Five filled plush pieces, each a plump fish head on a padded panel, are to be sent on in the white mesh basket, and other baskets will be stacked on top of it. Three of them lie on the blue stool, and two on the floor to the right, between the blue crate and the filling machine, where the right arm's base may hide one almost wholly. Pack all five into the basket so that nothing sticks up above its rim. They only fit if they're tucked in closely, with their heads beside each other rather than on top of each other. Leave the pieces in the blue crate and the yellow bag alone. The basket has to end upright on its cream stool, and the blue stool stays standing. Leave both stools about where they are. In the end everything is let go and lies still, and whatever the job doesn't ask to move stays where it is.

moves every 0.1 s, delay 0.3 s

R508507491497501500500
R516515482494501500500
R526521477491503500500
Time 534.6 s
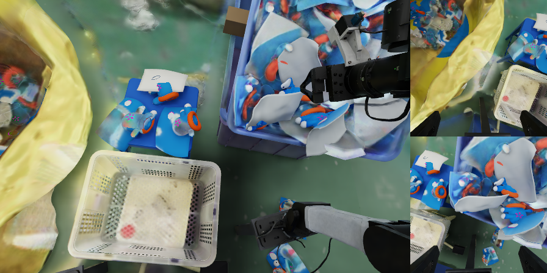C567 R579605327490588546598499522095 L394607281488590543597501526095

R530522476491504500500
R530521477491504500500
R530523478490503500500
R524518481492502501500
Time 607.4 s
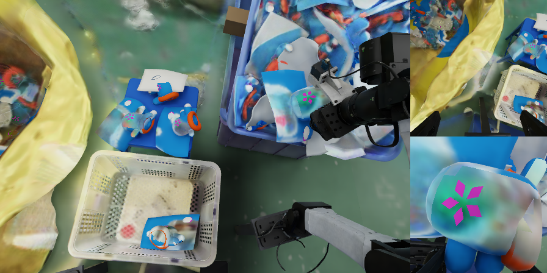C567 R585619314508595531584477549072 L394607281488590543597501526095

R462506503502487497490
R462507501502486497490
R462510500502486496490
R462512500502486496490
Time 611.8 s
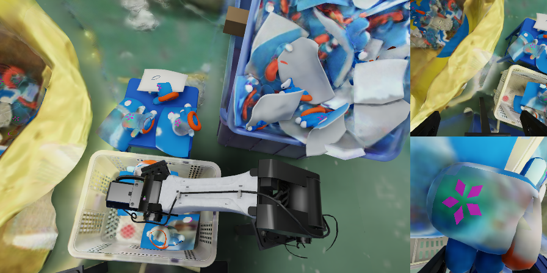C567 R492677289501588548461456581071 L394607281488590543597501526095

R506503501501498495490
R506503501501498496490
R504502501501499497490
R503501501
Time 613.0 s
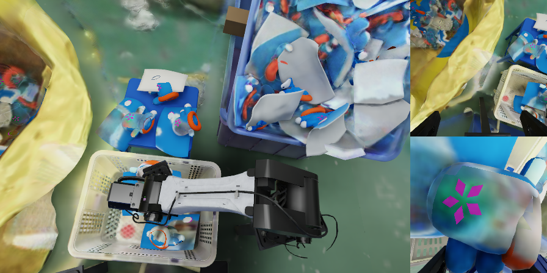C567 R493678290503587549458457580071 L394607281488590543597501526095

R494508501498500503490
R490517501497500506490
R489527503497500508490
R490533503497499508490
R491538503498499507490
R491540503499499507490
R491543501499499507490
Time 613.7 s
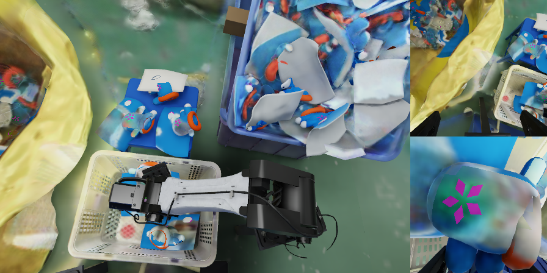C567 R492682289501587548458456580071 L394607281488590543597501526095

R491545501499500506490
R491533501499500506490
R491533501498500505490
R493534501498500505490
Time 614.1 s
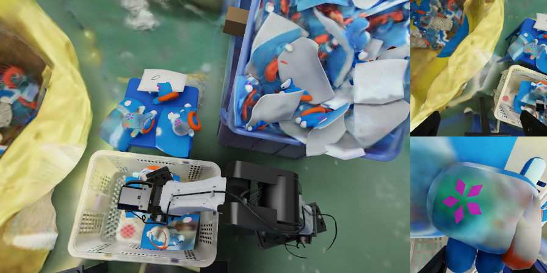C567 R493696290500588548458456579071 L394607281488590543597501526095

R494529501498500504490
R492530501498501504490
R488528502499501505490
R486520502499501506490
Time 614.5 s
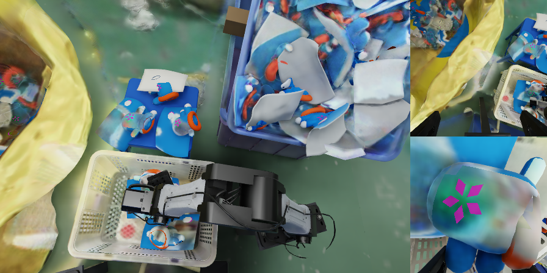C567 R492707290499588548458456579070 L394607281488590543597501526095

R489519502499501505490
R492516501499501505490
R493516501499501504490
R496517501498501503490
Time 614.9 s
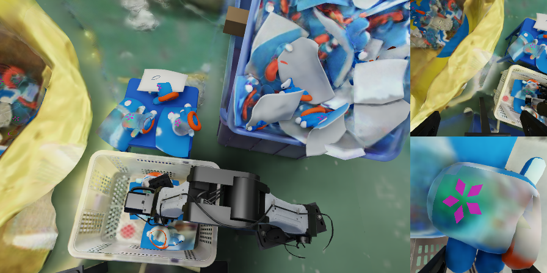C567 R493716290500588548457457579070 L394607281488590543597501526095

R497514501498501503490
R496511501498501503490
R495509501498501503490
R496508501498501503490
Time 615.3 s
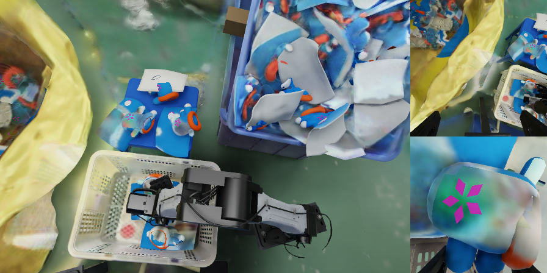C567 R493721290500588548457457579070 L394607281488590543597501526095

R497508501498501502490
R498508501
R499508501
R499508500
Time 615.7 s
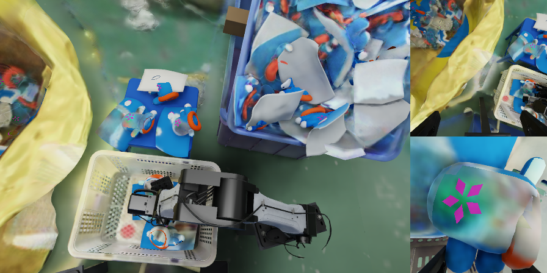C567 R494723290500588548457457579070 L394607281488590543597501526095

R498507500
R498507500498501502519
R498507500498501502519
R498506500498501502517
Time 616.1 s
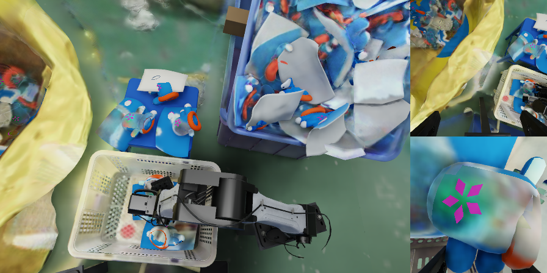C567 R494724290500588548457457579070 L394607281488590543597501526095

R498504500
R498503499
R498503499
R499502498
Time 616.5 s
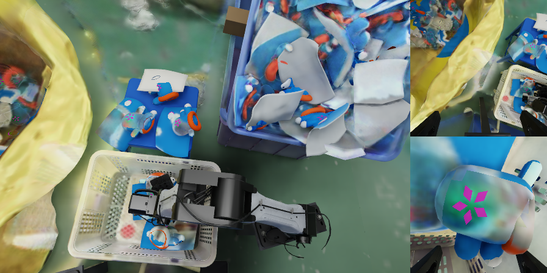C567 R494725290500588548457457579088 L394607281488590543597501526095

R499501498
hold
hold
hold
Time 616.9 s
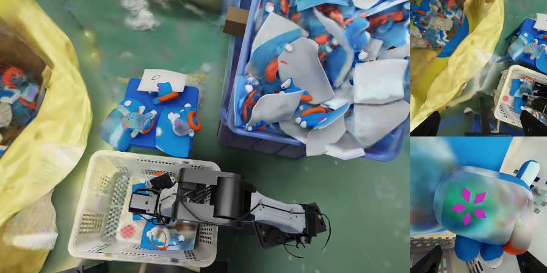C567 R494725290499588548458456580088 L394607281488590543597501526095

hold
hold
R506490495500500499500
R510479490500500498500
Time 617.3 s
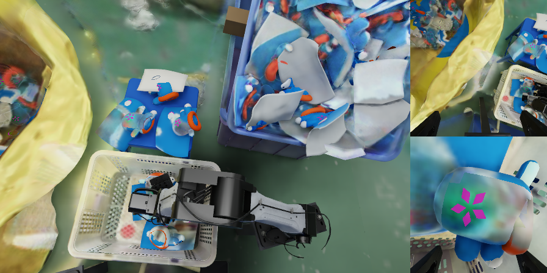C567 R493725290499588547458457580088 L394607281488590543597501526095

R512471489500501497500
R510463487
R504456488502501500500
R503452490503503502500
R502448492504506506507
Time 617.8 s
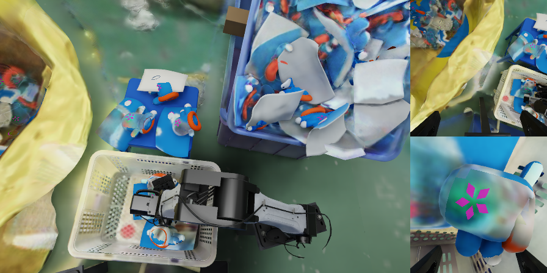C567 R496723288501589546458459581088 L394607281488590543597501526095

R501446494505509510507
R500449498505513515500
R499454503505516518500
R502459509505519520500
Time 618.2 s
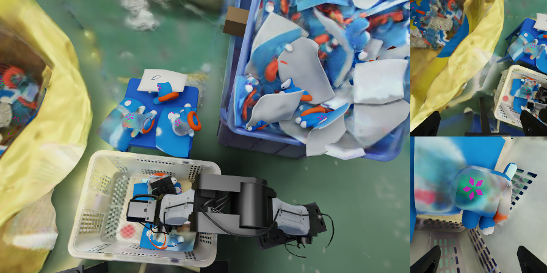C567 R495711283499589545462458582093 L394607281488590543597501526095

R504462514505522521500
R504463518505523522500
R501463520505523523500
R501465523505524524500
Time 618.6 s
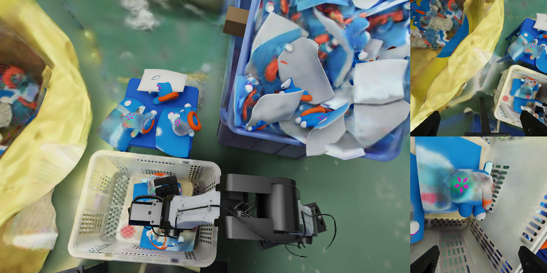C567 R496700282493588546480453586094 L394607281488590543597501526095

R501468525504524524500
R502471526504524524500
R502473526504524524500
R502473527504524524500
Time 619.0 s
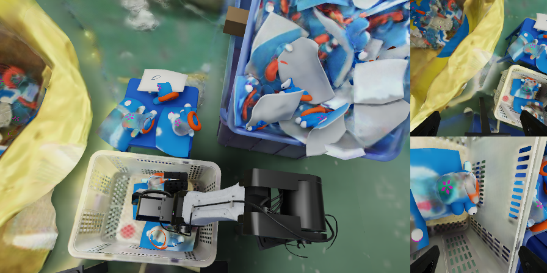C567 R498693286487586549507452587094 L394607281488590543597501526095

R501473527504524524500
R501473528504524525500
R502474528504525525500
R504475527505525524500
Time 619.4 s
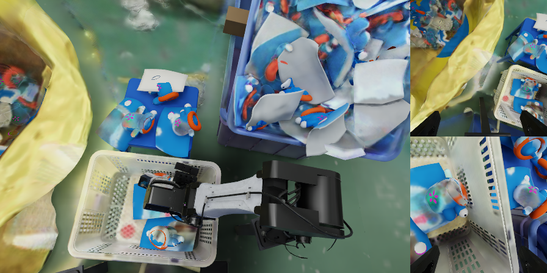C567 R501690291483584551534456583094 L394607281488590543597501526095

R504475527505525524500
R504475527505525524500
R505474528505525524500
R505474527505525525500
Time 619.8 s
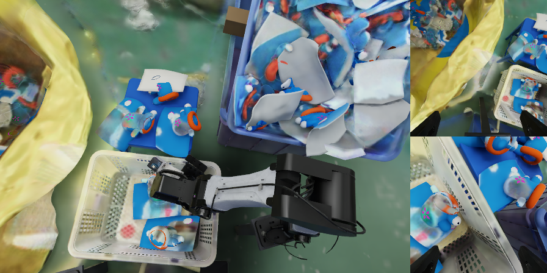C567 R503687297480582554559466573094 L394607281488590543597501526095

R506475527505525525500
R507476526505525524500
R507476526506525524500
R507477526506526524500
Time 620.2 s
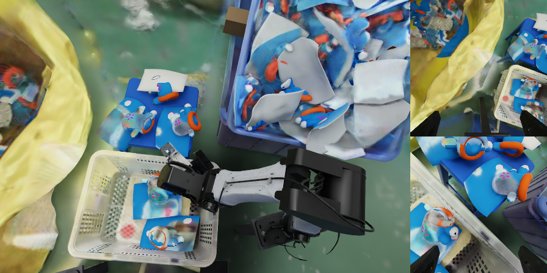C567 R506685303479579558579478558094 L394607281488590543597501526095

R508478526506526524500
R509478526506526524500
R511479525506526524500
R512483524506526523500
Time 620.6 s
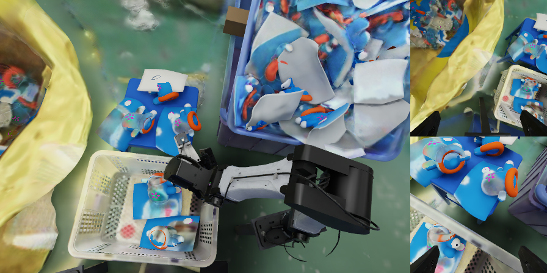C567 R509683308479575562592494539094 L394607281488590543597501526095

R513487523506526522500
R515491523506526521500
R516495522506526519500
R517497521506526518500
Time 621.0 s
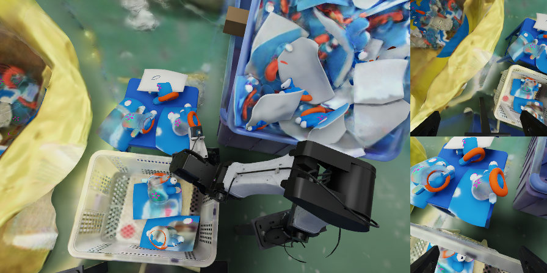C567 R513683312481572566598511517094 L394607281488590543597501526095

R516496521506525518500
R513495521506523518500
R510495521507522518500
R502497525507518517500
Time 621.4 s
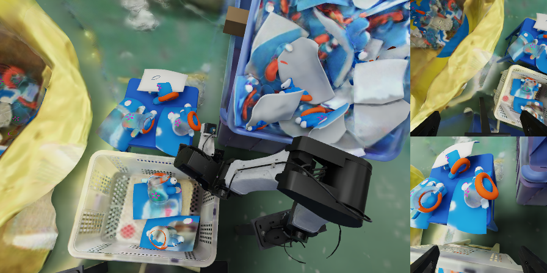C567 R517684317484570570596527495094 L394607281488590543597501526095

R496498528507515515500
R495494525507511512500
R493493524507507509500
R494494522506504506500
